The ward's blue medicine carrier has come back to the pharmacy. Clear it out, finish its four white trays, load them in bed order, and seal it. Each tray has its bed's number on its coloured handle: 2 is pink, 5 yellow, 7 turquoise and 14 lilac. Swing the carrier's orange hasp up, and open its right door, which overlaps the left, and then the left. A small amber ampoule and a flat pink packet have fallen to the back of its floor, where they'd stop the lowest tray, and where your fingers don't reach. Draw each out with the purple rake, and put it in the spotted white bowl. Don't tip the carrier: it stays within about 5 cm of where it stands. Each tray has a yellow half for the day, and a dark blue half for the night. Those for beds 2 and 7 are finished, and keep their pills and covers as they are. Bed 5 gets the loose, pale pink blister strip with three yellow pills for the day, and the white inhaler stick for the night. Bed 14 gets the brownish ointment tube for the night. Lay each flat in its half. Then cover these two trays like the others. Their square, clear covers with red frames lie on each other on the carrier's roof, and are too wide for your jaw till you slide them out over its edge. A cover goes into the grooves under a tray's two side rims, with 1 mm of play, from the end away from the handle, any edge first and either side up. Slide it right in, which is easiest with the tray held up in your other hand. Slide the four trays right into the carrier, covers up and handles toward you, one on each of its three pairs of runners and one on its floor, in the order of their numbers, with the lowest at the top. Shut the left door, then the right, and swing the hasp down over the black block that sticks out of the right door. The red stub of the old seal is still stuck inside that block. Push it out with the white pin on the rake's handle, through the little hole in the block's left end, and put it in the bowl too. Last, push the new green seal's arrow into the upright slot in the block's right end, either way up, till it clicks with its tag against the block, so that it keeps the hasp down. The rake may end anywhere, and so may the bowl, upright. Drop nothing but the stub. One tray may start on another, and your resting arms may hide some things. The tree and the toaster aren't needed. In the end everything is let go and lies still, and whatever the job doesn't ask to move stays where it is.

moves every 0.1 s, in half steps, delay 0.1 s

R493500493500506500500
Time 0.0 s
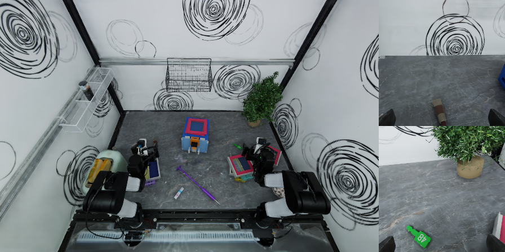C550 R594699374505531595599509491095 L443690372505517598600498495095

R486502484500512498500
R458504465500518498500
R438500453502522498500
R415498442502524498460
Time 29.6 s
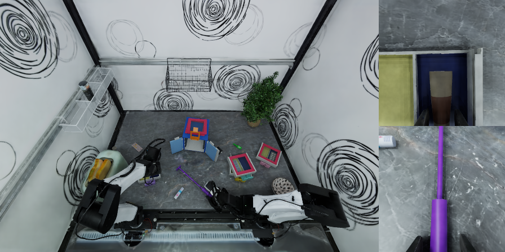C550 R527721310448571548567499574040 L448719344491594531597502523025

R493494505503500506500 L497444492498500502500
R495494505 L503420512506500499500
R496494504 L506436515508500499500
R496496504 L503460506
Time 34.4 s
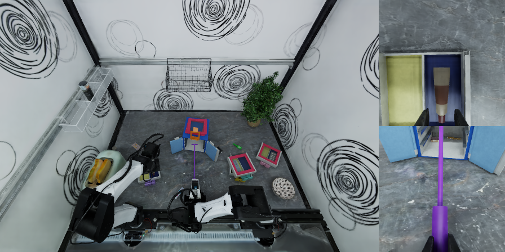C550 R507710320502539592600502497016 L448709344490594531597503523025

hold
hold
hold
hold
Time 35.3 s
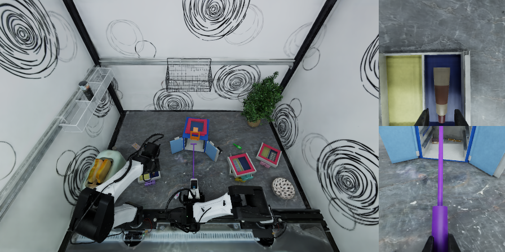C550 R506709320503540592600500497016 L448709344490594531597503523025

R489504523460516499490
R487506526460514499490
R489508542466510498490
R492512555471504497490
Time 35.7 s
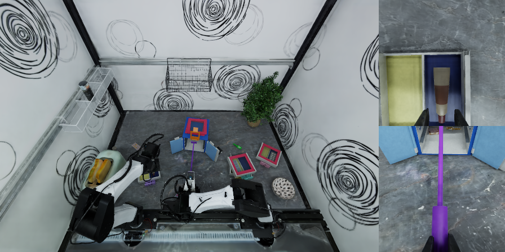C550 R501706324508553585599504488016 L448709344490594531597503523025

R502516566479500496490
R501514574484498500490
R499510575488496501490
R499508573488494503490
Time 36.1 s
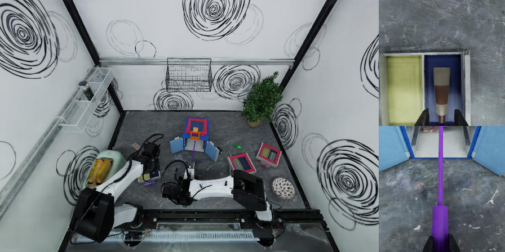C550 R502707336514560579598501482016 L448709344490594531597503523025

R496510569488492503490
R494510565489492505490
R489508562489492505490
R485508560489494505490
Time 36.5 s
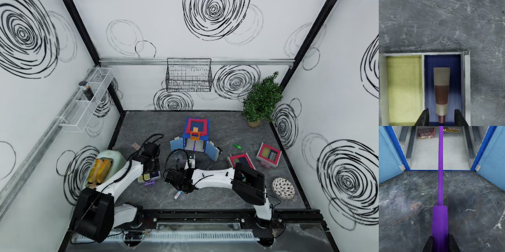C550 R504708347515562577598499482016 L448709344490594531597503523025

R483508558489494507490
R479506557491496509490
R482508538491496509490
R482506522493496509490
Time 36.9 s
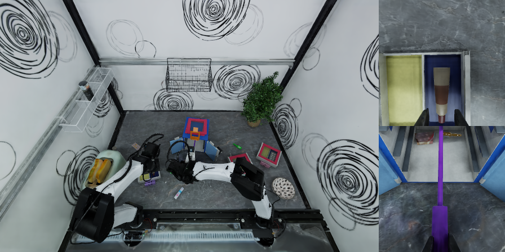C550 R505708354515565575598498481016 L448709344490594531597503523025

R481504510495494509490
R481504508495494509490
R483502508497496508490
R483502508497496508490
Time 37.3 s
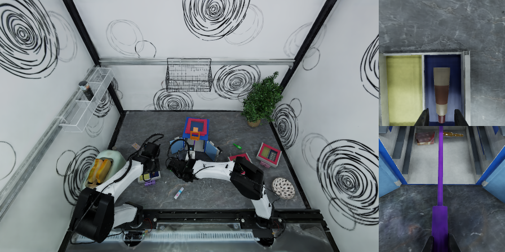C550 R504709356515566574598498482016 L448709344490594531597503523025

R487502508497498506490
R491502507
R495502505
hold
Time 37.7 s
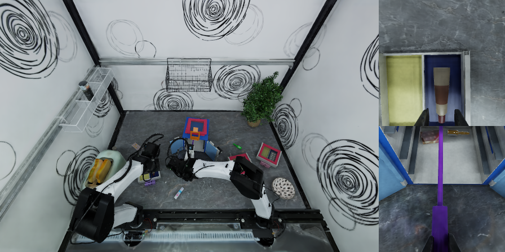C550 R502709357512567573599501483016 L448709344490594531597503523025

hold
hold
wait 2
R499502506
R495506513498498500490
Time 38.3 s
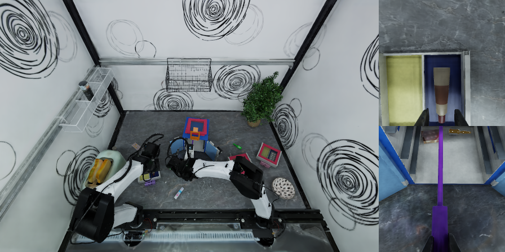C550 R502709357512567573599501483016 L448709344490594531597503523025

R492508519496498500490
R493508523
R489508523496500500490
R488506522
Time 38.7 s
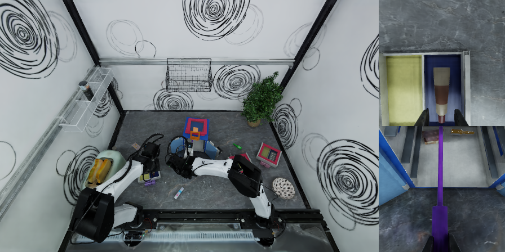C550 R501710360512568572599501483016 L448709344490594531597503523025

R491506513
R498504504
hold
hold
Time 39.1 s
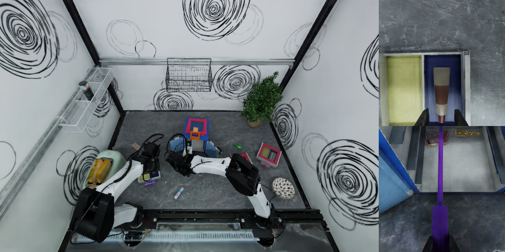C550 R500711363511569572599501483016 L448709344490594531597503523025

R500508500
R500514500498500500490
R500520500
R500522502496500502490
R500524502
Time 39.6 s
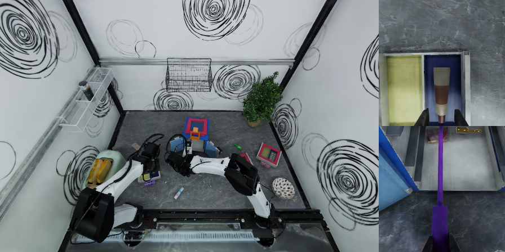C550 R499713363511570571599501483016 L448709344490594531597503523025

R502528500494500501490
R506530499492500499490
R508530499492500499490
R506520499
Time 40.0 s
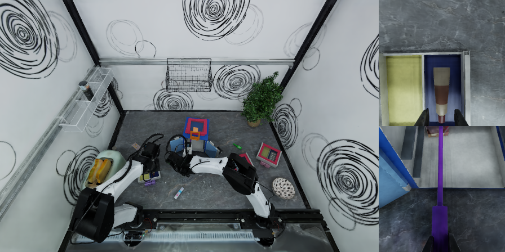C550 R499716363511571569599501483016 L448709344490594531597503523025

R504512500
R504510500
R504510500
R502510484
R498510470
R497510456496500500490
R500510448
R501508437494500499490
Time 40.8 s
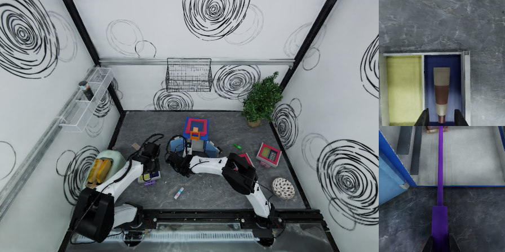C550 R499717363511572569598501483016 L448709344490594531597503523025

R502506431492500499490
R503504427492500499490
R507502423492500501490
R508500416490498501490
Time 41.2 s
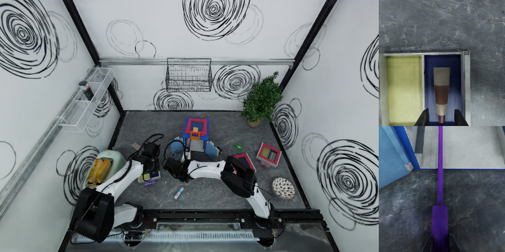C550 R497718356511571569599501483016 L448709344490594531597503523025

R510496414490496503490
R510496412490496503490
R512496412490494503490
R512496414492494503490
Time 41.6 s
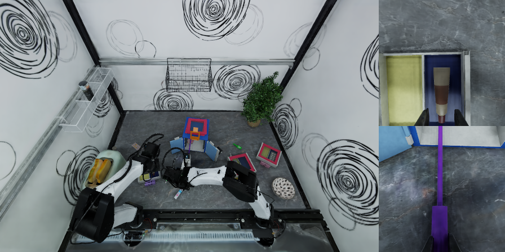C550 R497718347509572569599501486016 L448709344490594531597503523025

R514496416492492503490
R519496419492490503490
R521496421490488503490
R526496426490484503490
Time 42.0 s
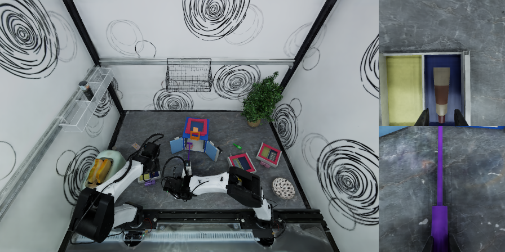C550 R498719334506573568600500492016 L448709344490594531597503523025

R528496430490482503490
R532498434490480503490
R535498435492478503490
R537500437492474501490
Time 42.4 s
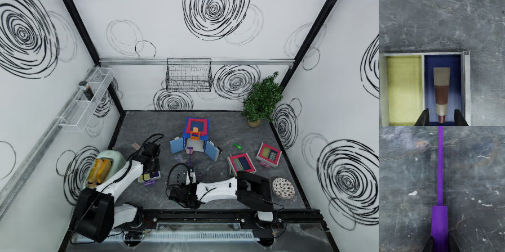C550 R503718326500574567600501500016 L448709344490594531597503523025

R539500439492472501490
R540500443492472501490
R540496447494472501490
R540498449494472501490
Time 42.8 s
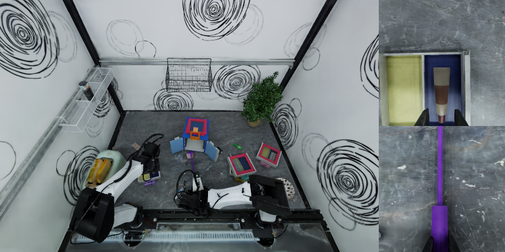C550 R510718318493576565599500512016 L448709344490594531597503523025

R544500448494472501490
R546500450494472499490
R548502450494472499490
R543502453494474499490
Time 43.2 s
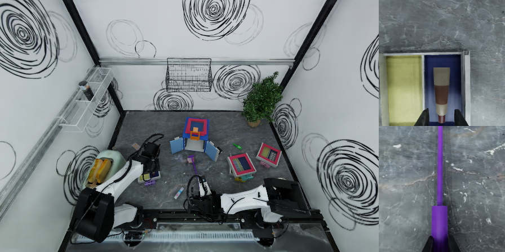C550 R518718312485576563597500524016 L448709344490594531597503523025

R541504457494478499490
R527504469496484498490
R518506478496490498490
R510506485496494498490
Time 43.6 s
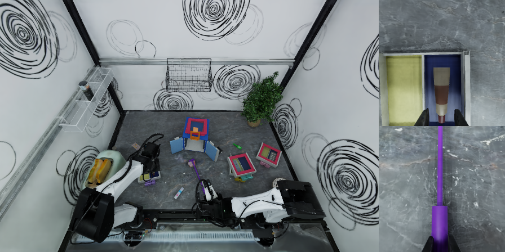C550 R523718308479577561595500532016 L448709344490594531597503523025

R511506487496494498490
R510506485496494498490
R510506485496494498490
R509504487496496498490
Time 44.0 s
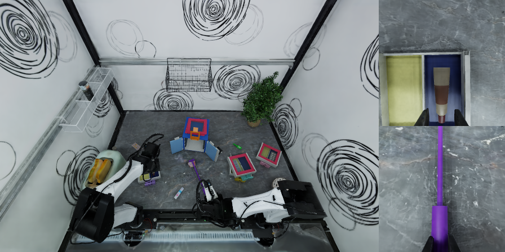C550 R523718308479577560594500533016 L448709344490594531597503523025

R505506491
R505506495
R505506495
R505504495
R504504498
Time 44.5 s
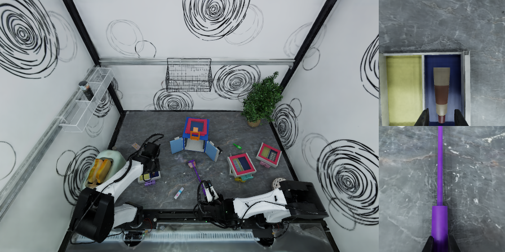C550 R523718307478577560594501534016 L448709344490594531597503523025

R502502498
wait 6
R508484501504500496490
R517468504507500493490
R513438507512502499490
R505416511517502504490
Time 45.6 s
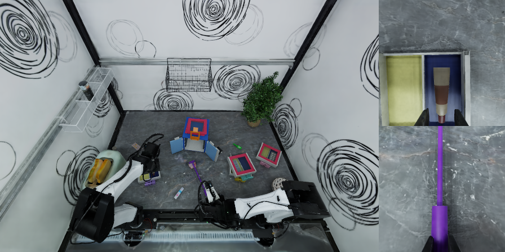C550 R525716306479578559594498535016 L448709344490594531597503523025

R484414522520510512490
R470420532522516516490
R457444547524530513490
R451462562523538511490
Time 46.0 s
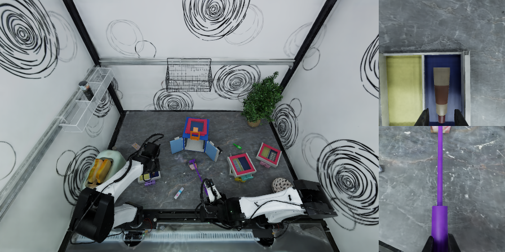C550 R524708305479578559594499535016 L448709344490594531597503523025

R448474569525544509490
R448476575525548511490
R448472573527548511490
R450472572527546511490
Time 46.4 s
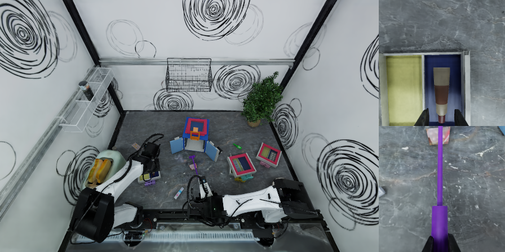C550 R516709309490577562598497519016 L448709344490594531597503523025

R450472572529544509490
R452474574529544507490
R453476580529540505490
R456478584529536505490
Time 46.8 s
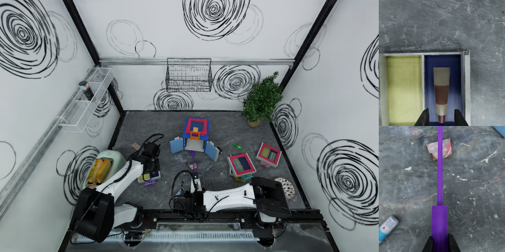C550 R507710315502576565600498500016 L448709344490594531597503523025

R467476597527528503490
R476476606525520503490
R493474612523512503490
R499474613522506501490
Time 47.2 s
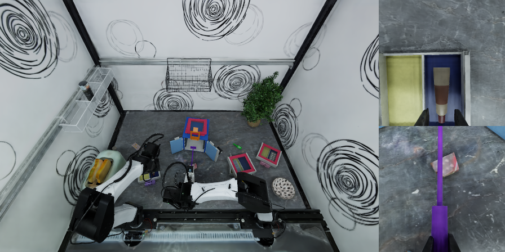C550 R502711325509575566599499487016 L448709344490594531597503523025

R499476609520500502490
R502478604520500502490
R508480598516498502490
R513484591514500502490
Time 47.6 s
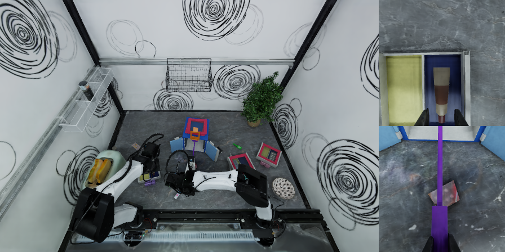C550 R503711338511574566599500485016 L448709344490594531597503523025

R514482587512500503490
R514478583513500505490
R515474579513502505490
R519472576515504504490
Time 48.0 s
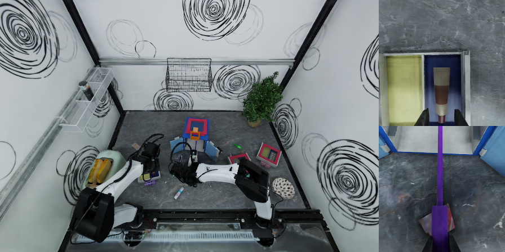C550 R507714348511576563599498485016 L448709344490594531597503523025

R511468561517504504490
R505466546519504504490
R500466534519504504490
R500466530519504504490
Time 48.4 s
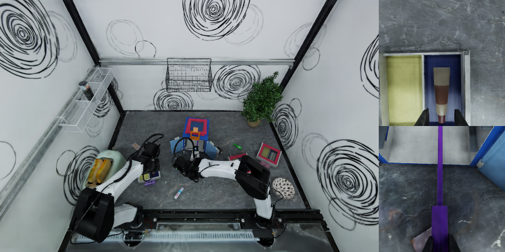C550 R510714353512577562599497484016 L448709344490594531597503523025

R500466530519504504490
R500466530519504504490
R501466528519504504490
R505470526516504502490
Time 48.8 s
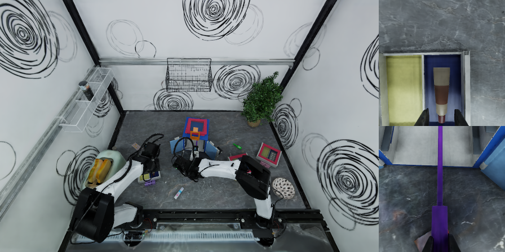C550 R508713353510577564599499485016 L448709344490594531597503523025

R508480519512504499490
R508490513508504497490
R505498505
hold
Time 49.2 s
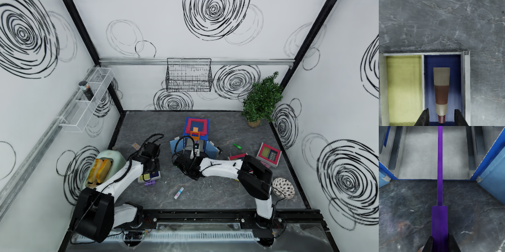C550 R509710356510573568599501484016 L448709344490594531597503523025

hold
R498504498
R498504498
R498504498
R498504498
R498504498
R498504498
R498504498
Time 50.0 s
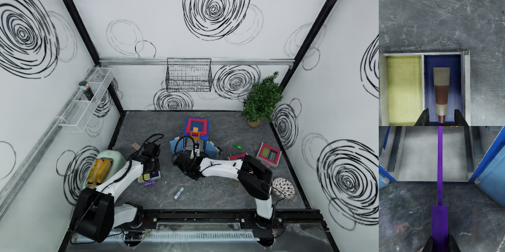C550 R509709356511572569599501483016 L448709344490594531597503523025

R498504498
R498504498
R498504498
R498504498
R500504500
R500504500
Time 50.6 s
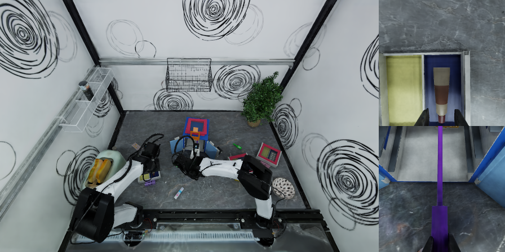C550 R509709356511572569599500483016 L448709344490594531597503523025

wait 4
R502504504498500502490
R503506510496498504490
R510508515495498505490
R514510520495498505490
R520512518
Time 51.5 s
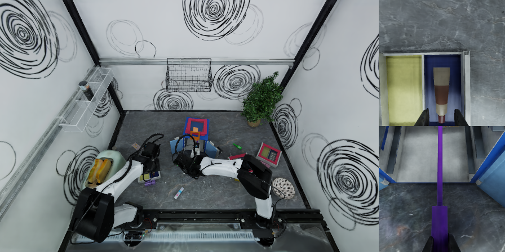C550 R509710357511573568598502483016 L448709344490594531597503523025

R522510516496498502490
R515504508
R507498505
R502494500
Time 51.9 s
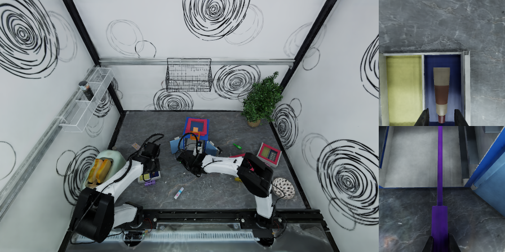C550 R513712360511575566598502481016 L448709344490594531597503523025

R502494498
R502500500
R500506502
R498510502
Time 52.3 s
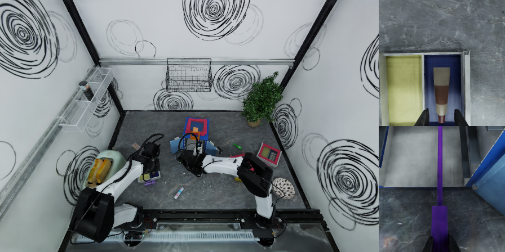C550 R513713360511575566598502482016 L448709344490594531597503523025

R498514504498498504490
R502522502
R504528502494498501490
R506530501492498499490
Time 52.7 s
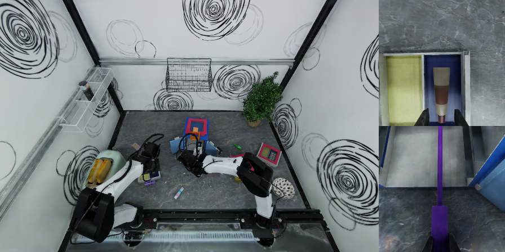C550 R512714361509575566598504482016 L448709344490594531597503523025

R506530501492498497490
R504524502494498497490
R502518500
R502512500
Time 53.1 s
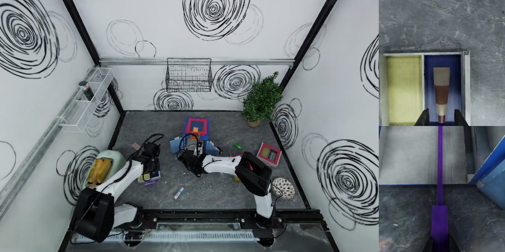C550 R513717361509577564598503482016 L448709344490594531597503523025

R502510500
R498510486496500500490
R496510470
R495510458
R498510450494500499490
R499508440494500499490
R500506436492500499490
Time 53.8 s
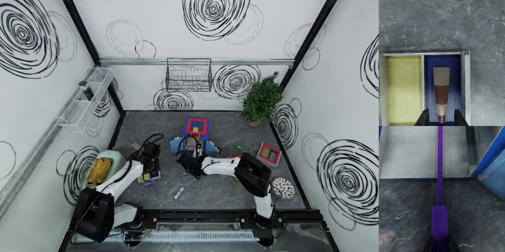C550 R511717358509576564598504482016 L448709344490594531597503523025

R504504429492500499490
R505502425490500501490
R509502420490498501490
R510502418490496501490
